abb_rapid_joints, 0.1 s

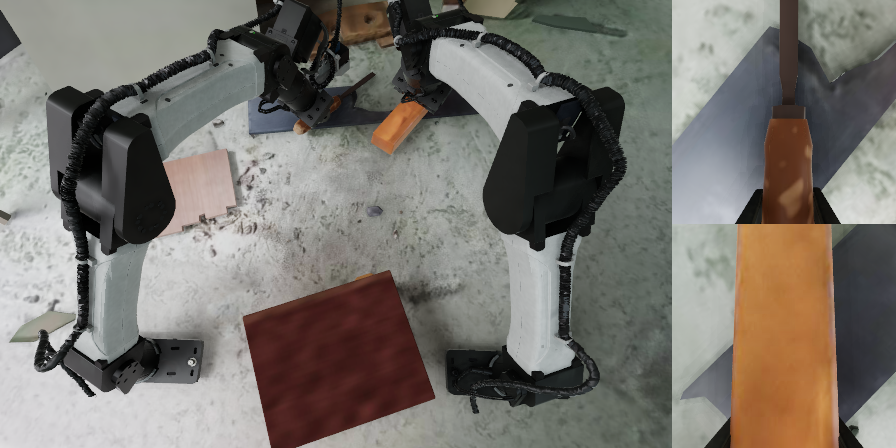R joints 19 143 122 -51 24 52, 540 -195 41, 39 -30 -87, -60 -80 1, 49. L joints -28 141 117 -43 8 13, 493 26 35, 28 -31 -91, -68 -73 4, 28. Camera 94 -28 597, 27 2 -96, 3 -100 -1
T_ROB_R: MoveAbsJ [19.1,143.0,121.5,-51.4,23.8,52.1], vmax, fine, tool0;
T_ROB_R: g_MoveTo 48.6;
T_ROB_L: MoveAbsJ [-27.7,140.6,116.9,-42.7,8.3,13.1], vmax, fine, tool0;
T_ROB_L: g_MoveTo 27.6;

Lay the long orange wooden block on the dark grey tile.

T_ROB_R: MoveAbsJ [19.5,144.0,121.3,-48.0,28.4,52.1], vmax, fine, tool0;
T_ROB_R: g_MoveTo 6.1;
T_ROB_L: MoveAbsJ [-27.3,141.2,115.7,-37.1,7.3,13.4], vmax, fine, tool0;
T_ROB_L: g_MoveTo 0.0;
